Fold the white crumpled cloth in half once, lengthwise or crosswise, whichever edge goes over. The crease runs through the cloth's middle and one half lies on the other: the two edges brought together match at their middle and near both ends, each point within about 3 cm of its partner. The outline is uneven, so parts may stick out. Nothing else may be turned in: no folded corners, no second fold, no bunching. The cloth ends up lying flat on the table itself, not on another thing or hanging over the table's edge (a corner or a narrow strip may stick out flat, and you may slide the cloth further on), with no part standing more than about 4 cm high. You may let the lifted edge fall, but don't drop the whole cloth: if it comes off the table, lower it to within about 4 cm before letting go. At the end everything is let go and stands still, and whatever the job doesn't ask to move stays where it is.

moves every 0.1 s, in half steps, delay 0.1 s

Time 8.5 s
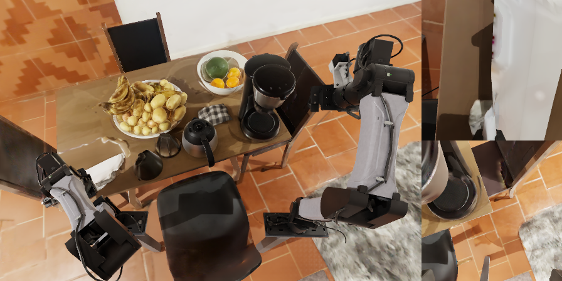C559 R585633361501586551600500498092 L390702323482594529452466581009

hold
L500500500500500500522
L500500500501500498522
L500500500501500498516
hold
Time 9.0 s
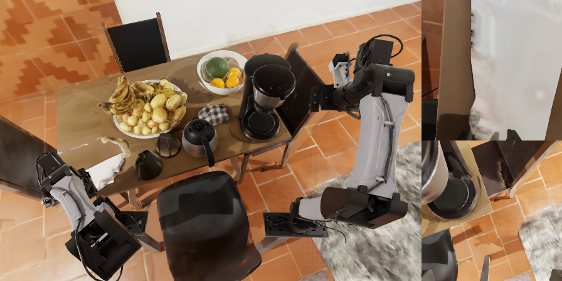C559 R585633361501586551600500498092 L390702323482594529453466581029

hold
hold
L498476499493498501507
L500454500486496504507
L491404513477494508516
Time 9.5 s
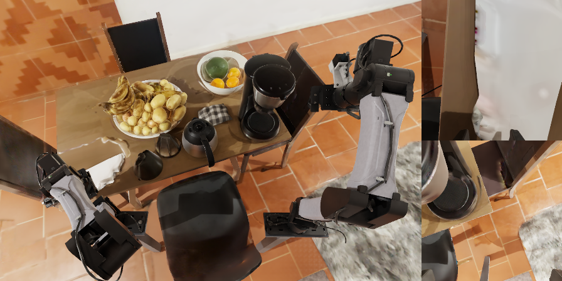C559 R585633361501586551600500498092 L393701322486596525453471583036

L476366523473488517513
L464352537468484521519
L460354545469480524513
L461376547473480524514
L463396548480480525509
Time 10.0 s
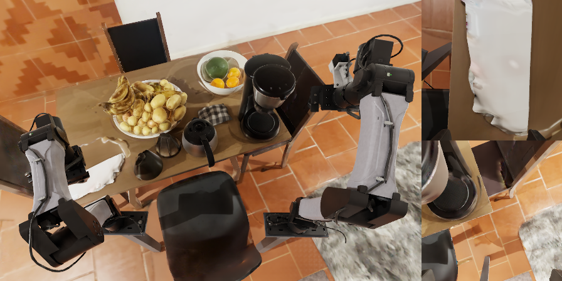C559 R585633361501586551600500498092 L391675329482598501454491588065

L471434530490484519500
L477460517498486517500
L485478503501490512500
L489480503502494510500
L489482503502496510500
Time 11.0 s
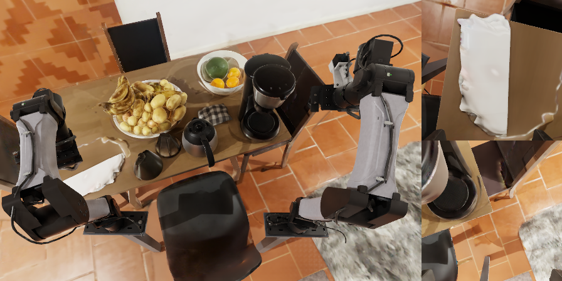C559 R585633361501586551600500498092 L387667333474596495448491585070

hold
hold
hold
hold
hold
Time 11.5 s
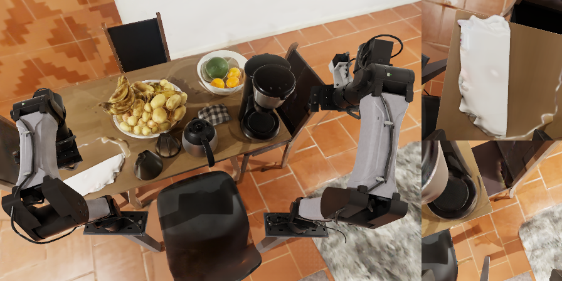C559 R585633361501586551600500498092 L387667333474596495448491585070

hold
hold
hold
hold
hold
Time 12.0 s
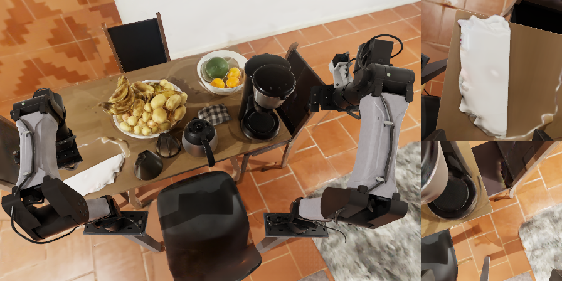C559 R585633361501586551600500498092 L387667333474596495448491585070

hold
hold
hold
hold
hold
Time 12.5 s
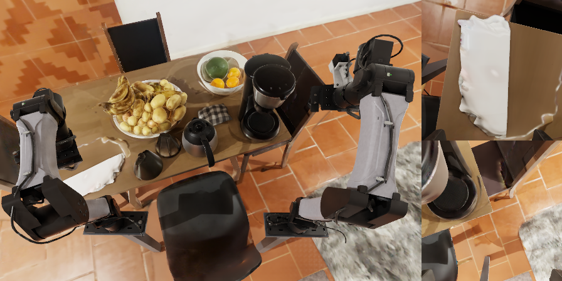C559 R585633361501586551600500498092 L387667333474596495448491585070

done
